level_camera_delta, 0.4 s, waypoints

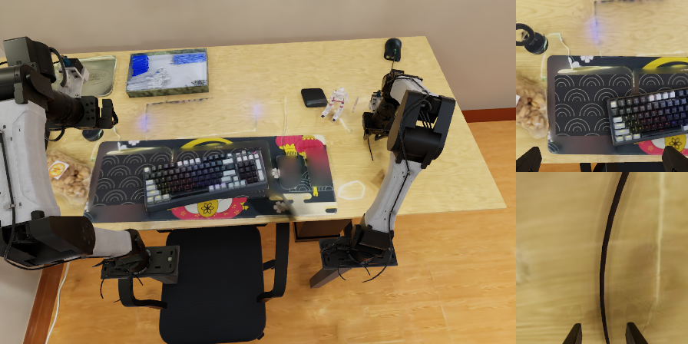R 378 834 560, -1 100 -1, 99 1 -11, 35. L -396 557 425, -2 90 43, 100 0 4, 95. Camera 862, -1 89 46, 100 1 0

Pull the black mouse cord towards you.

R501519496499500500499
